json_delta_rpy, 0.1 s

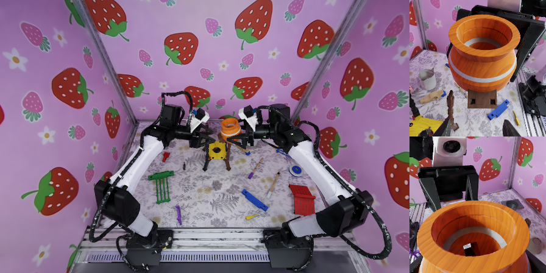R 324 -52 373, 22 94 -25, 96 -25 -8, 84. L 316 32 354, 6 -95 -29, -98 -11 16, 51. Camera -124 55 882, 64 0 -77, 0 -100 -1

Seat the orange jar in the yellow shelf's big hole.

{"right": {"position": {"x": 0.1, "y": -0.5, "z": -0.3}, "grip": 0.46}, "left": {"rotation": {"roll": 0.1, "pitch": 0.2, "yaw": 0.0}}}
